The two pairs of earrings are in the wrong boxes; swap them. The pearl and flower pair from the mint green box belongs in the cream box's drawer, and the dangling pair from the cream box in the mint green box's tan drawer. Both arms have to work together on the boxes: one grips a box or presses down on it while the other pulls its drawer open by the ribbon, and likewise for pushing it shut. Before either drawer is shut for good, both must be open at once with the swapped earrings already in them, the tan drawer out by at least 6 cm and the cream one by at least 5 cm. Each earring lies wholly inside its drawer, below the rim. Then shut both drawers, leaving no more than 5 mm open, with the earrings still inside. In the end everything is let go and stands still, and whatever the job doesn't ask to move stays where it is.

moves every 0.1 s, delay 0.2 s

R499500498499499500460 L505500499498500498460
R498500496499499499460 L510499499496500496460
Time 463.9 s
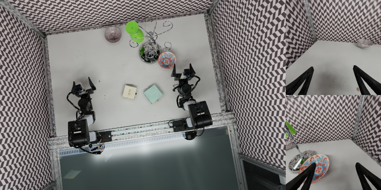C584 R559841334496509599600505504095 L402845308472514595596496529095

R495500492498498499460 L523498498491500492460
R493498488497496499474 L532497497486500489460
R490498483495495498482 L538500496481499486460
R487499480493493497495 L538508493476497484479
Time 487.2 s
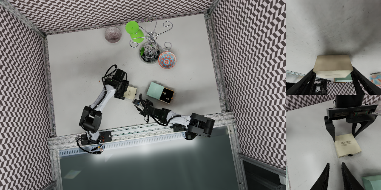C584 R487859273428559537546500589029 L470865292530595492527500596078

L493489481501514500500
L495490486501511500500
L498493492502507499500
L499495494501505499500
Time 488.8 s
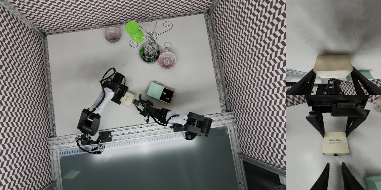C584 R487862273429560537546500589029 L467865284528595486545500589078

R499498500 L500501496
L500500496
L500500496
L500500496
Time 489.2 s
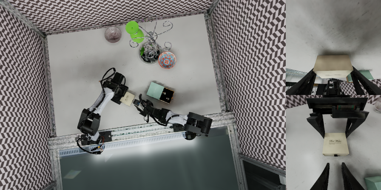C584 R487862273429559537546500589029 L467865284528595486545500589078

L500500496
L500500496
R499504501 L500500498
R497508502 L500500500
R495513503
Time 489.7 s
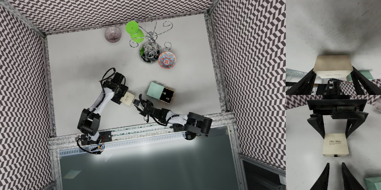C584 R487861273428559537546500589029 L467865284528595486545500589078

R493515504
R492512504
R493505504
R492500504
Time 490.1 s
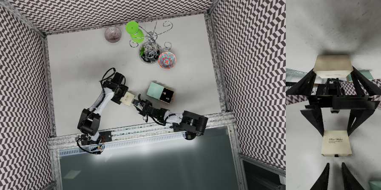C584 R486866274429561537546500589029 L467865284528595486545500589078

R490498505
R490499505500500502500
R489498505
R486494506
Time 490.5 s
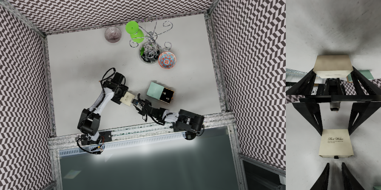C584 R485869274429560537546500589029 L467865284528595486545500589078

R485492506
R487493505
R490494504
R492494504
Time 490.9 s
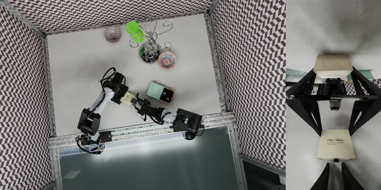C584 R483869275429560537546500589029 L467865284527595486546500589078

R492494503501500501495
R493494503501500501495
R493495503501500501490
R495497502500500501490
